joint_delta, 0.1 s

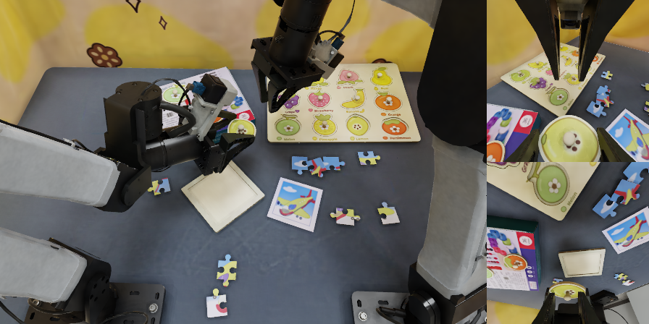R joints 29 114 101 -78 -16 85, 307 -17 139, -15 24 -96, -83 -55 -1, 24. L joints -21 81 14 44 33 11, 273 35 107, 52 -79 -32, -83 -56 2, 55. Camera -84 0 564, 54 5 -84, 4 -100 -3

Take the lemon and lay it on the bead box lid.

R433514496513580256506 L676455563250643671496
